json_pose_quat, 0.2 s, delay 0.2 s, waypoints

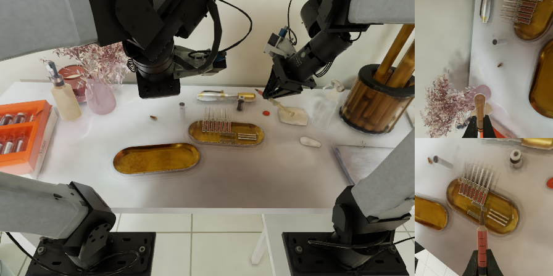R 310 -119 152, 21 48 -85, 36 -85 -39, 9. L 247 122 232, 73 9 -68, -66 -15 -74, 8. Camera -182 46 486, 72 -4 -70, -2 -100 4
{"right": {"position": [0.310, -0.119, 0.152], "rotation": [0.227, -0.950, -0.154, -0.148], "gripper": 0.009}, "left": {"position": [0.247, 0.122, 0.232], "rotation": [0.294, -0.705, 0.584, -0.276], "gripper": 0.008}}

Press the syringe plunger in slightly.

{"right": {"position": [0.311, -0.119, 0.162], "rotation": [0.226, -0.927, -0.243, -0.173], "gripper": 0.000}, "left": {"position": [0.241, 0.160, 0.225], "rotation": [0.297, -0.676, 0.621, -0.265], "gripper": 0.000}}
